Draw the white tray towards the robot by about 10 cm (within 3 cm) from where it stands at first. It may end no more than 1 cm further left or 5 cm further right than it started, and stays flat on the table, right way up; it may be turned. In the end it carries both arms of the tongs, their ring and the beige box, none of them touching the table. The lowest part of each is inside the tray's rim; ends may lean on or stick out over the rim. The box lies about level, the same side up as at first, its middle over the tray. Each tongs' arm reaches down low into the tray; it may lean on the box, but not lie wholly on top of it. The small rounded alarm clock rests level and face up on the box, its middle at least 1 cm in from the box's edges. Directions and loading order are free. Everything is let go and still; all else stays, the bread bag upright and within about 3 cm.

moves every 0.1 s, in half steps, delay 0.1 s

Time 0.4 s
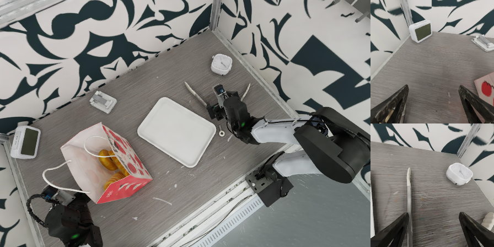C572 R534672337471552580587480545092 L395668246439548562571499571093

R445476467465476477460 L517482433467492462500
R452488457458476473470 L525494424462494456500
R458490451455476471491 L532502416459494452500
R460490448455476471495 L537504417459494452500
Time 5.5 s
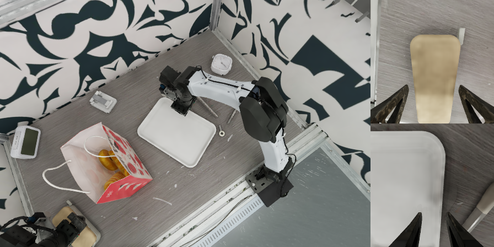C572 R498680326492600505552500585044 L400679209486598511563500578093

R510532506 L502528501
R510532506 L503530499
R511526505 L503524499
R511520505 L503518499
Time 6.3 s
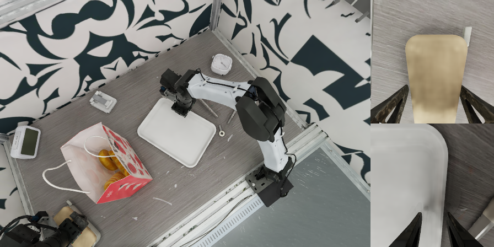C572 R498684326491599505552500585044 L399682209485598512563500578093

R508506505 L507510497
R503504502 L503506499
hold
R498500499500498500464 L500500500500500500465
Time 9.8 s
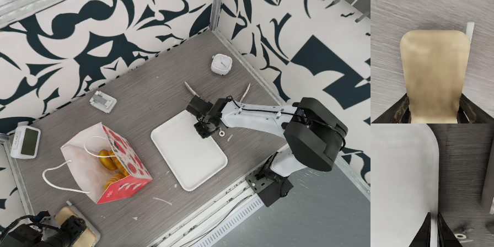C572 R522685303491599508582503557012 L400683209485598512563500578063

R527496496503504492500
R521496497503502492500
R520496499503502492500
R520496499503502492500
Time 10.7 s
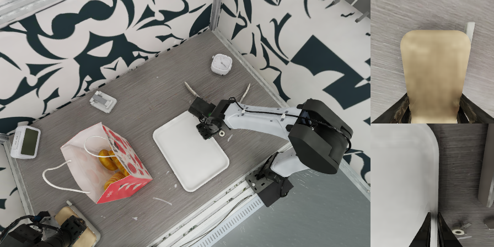C572 R524685302492599509583502555012 L400683209485598512563500578063

R506498502
R504498500
R503498502
hold
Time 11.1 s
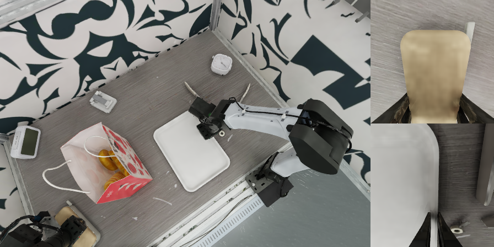C572 R525685302493599509583501555012 L400683209485598512563500578063

hold
hold
hold
R496500502
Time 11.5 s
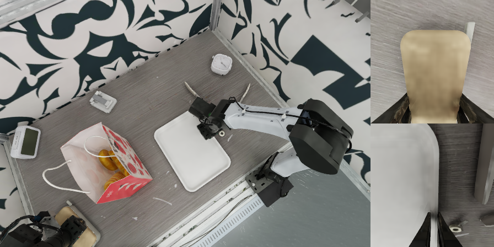C572 R525685302494599509584500555012 L400683209485598512563500578063

R494500501
R496500500
R496500500
R494500501
R496500500
R496500500
R494500501
R494500501501500503528 L500480500
R496500500501500503528 L500462500
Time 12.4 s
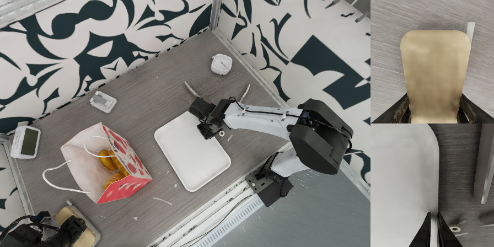C572 R526685302496599509583498555017 L400683209485598512563500578063

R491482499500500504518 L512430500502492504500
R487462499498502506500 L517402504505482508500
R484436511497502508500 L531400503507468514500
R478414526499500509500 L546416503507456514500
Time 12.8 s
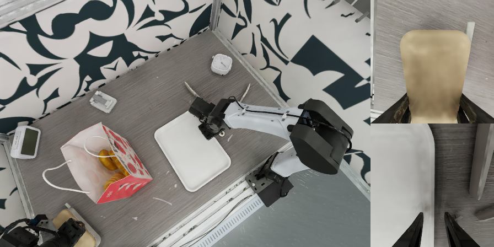C572 R527683302499600509583496556039 L404675208487599511560500580063

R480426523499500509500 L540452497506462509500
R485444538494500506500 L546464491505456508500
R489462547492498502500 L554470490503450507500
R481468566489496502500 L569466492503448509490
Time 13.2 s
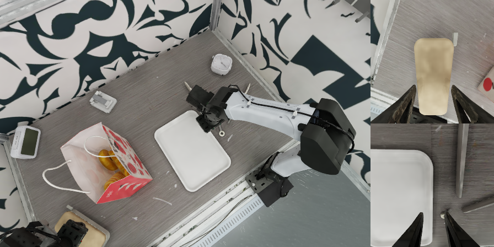C572 R524673308498599510582496557039 L412665208480597510546500589062

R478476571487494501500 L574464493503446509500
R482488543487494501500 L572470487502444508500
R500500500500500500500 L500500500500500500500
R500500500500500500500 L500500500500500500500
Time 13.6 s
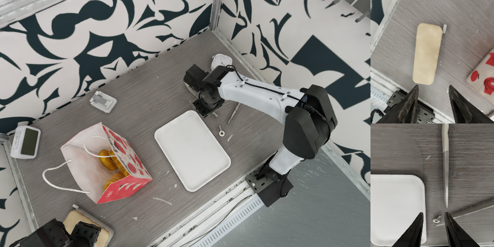C572 R522669320500600508581495558039 L425660209476597508533501595056

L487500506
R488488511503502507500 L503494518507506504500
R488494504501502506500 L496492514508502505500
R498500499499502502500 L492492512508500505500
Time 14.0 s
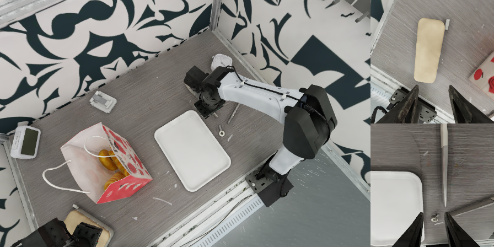C572 R524670319503600508581493559039 L425661207478598505533502594056

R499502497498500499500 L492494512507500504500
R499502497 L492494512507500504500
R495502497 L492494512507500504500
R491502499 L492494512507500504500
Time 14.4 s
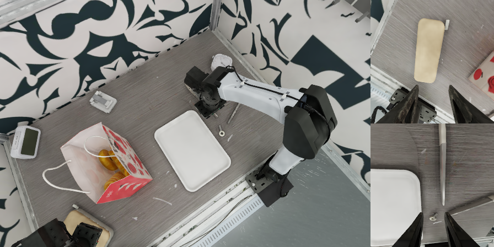C572 R525670319505600508580491559039 L425661207478597506533502594056

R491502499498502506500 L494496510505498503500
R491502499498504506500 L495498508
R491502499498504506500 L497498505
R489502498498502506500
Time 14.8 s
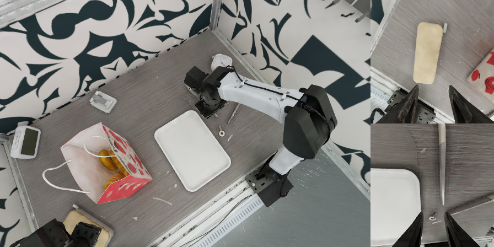C572 R526670319506599508580491559039 L424660208476597508533501594056

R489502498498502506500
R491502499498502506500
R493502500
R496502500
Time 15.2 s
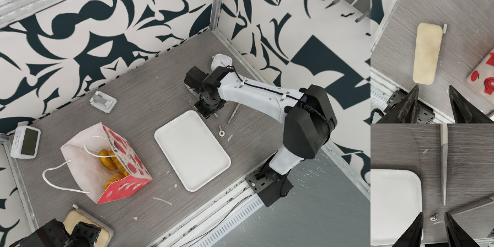C572 R525670319504600508580492560039 L424660209476597508532500595056

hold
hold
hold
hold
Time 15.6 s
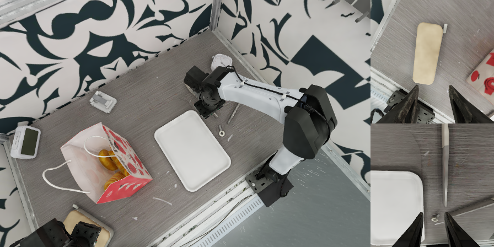C572 R524670319502600508581494559039 L424660209476597508532500595056

hold
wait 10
R498496511 L491508499498504496536
R494494520498498499500 L482514498497508491536
R487486539496498500500 L463526498491516480520
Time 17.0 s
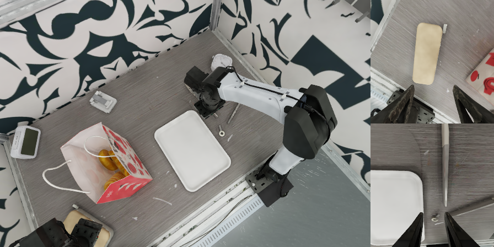C572 R524670319503600507581494559039 L424660209478597507533501595081

R480476556494496501500 L448532500491522473500
R475468569492494502500 L440540504491528470500
R476468568489490502500 L442550505492534469500
R478470560487488501500 L462556507495530478500
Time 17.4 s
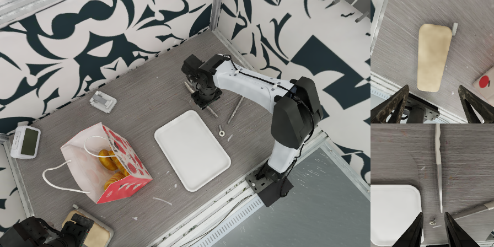C572 R520668329502600506581495558039 L415666207493600500537503593091

R485476545486488500500 L481558504500524488500
R491478532485490497500 L496552502502516497500
R496484514488490497500 L502540497502510497500
R501490498489492498500 L504542493500506496500
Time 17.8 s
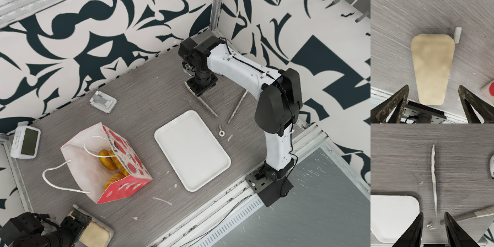C572 R517665339501600503580498560039 L411674209499600499546502589091

R505494489492494497500 L504540493
R503494492494496498500 L508540491
R501494498 L508536491
R498494499 L508532491
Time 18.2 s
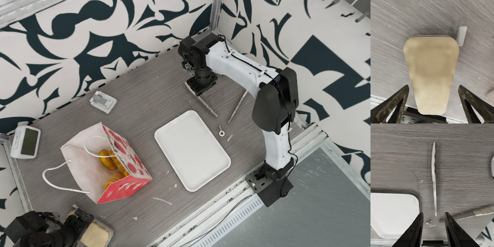C572 R517665339502600500579498561039 L410678209499600499547501588091

R499496502 L509532489
L512532489
L512532489
L512526489
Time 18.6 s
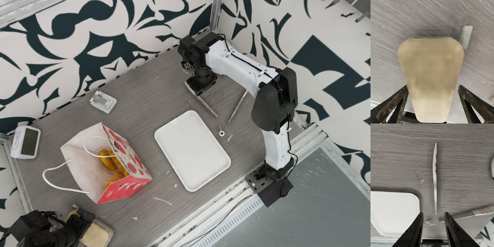C572 R517664339502600499578499562039 L410681209499600499548501588091

L512520489
L512516489
L513514487
L513514487497500493500
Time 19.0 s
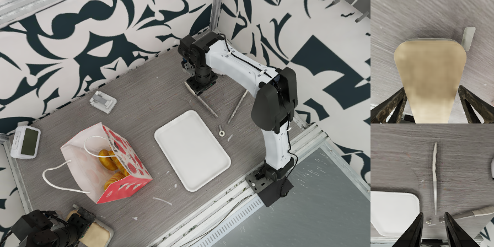C572 R517664339502600499578499562039 L410682210498600500548501588091

L512512489496500495500
L509508494
L505502496
L501500498500500500465
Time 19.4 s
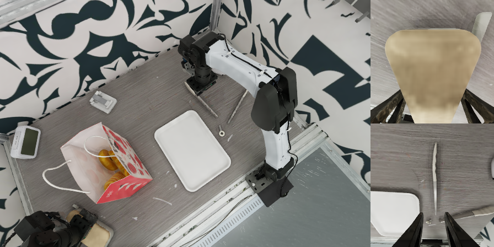C572 R517664339502600499578499562039 L411684208500600499548501588091

L500500500500500500465
L500500500500500500480
L500498500500500500493
L500498500500500500494
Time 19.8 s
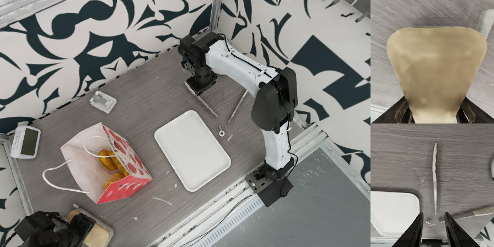C572 R517664339502600499578499562039 L411684208501600498548501588062

L500500500500500500495
L500500500500500500495
L500500500500500500505
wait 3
R502510501 L500480500
R501520503500498500500 L500462500
R504540505 L506434499502494501500
R506558506 L507408500504486505500
R505558503500496500500 L509410501505484508500
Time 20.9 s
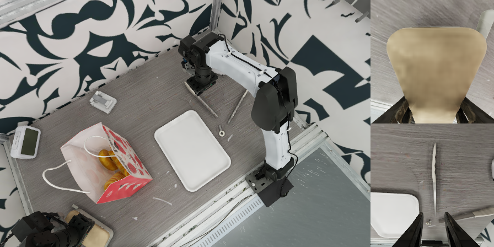C572 R517666339502600499578499562039 L412680208501600498547501588061

R501568506 L525420495505472508500
R497576508502496504500 L541432488502460508500
R496588507 L555434488501452510500
R495594508 L564432489501446513500
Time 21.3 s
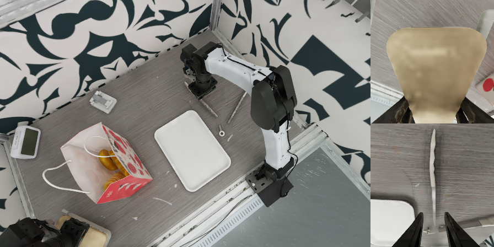C572 R519676339503600497578499563039 L415668207496600502536500593061

R493568507503496502500 L570438488501446513500
R491538506505496503500 L573444483499448513500
R491514506505496503500 L575454484497454512500
R494506501 L576458485495458511500
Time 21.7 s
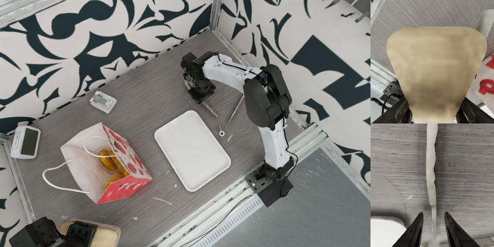C572 R519685340503600497578499563039 L427659208489599504519498598061

R499506497 L577466488495464511500
R499506497 L575466491496470514500
R500504496502498501467 L571470496500476514500
R499502497502498501467 L569474499500480514500
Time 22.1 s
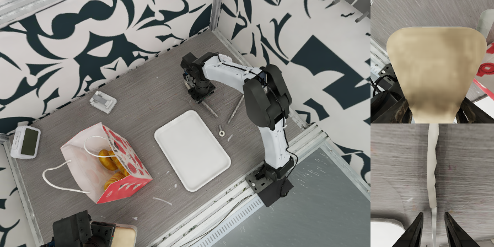C572 R518686340502600498577499563031 L441656209486599501513501599061

R499498497502498501483 L568480501501486513500
R497494498 L568484505502492511500
R498494499 L566490509502498511500
R498494499 L565494513503502509500
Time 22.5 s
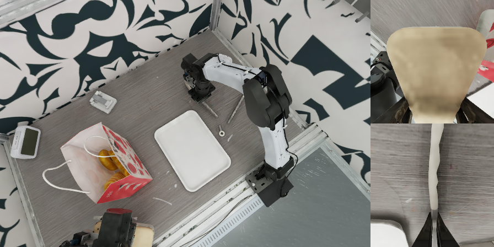C572 R519686340502600498577499564008 L455655210483599502517501599061

R499494502 L567500517505508508500
R499496502 L569500523506512506500
R499496502 L572502529509518504500
R499496502 L574504536511520502500
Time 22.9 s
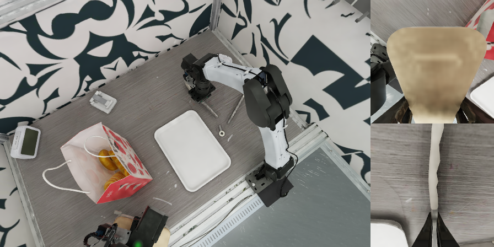C572 R519686340502600498577499564008 L467657211481598501528505596061

R499496502 L576506541509524501500
R499496502 L575506546508526498500
R499496502 L575506553508528498500
R499496502 L576508556508530495500
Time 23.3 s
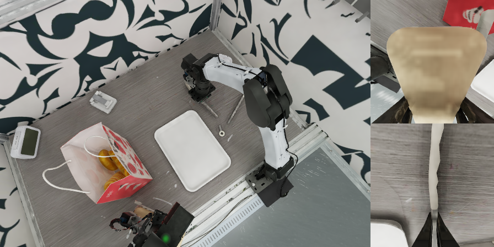C572 R519686340502600498577499564008 L479660216481598504541504591061

R499496502 L574508562506534494500
R499496502 L572508565504536493500
R497496501 L568506572503536492500
R499496502 L565508573501538491500
